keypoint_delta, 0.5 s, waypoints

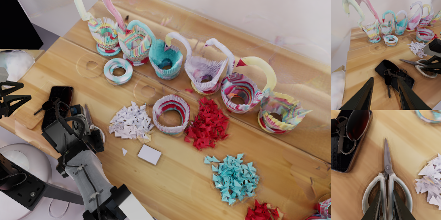R -242 762 254, -12 83 55, 97 -1 23, 24. L -421 653 356, 71 46 53, 60 -1 -80, 50. Camera 778, 0 91 41, 100 0 0

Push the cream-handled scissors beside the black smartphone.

R498500500505500502496500500 L500500500503500496497500503
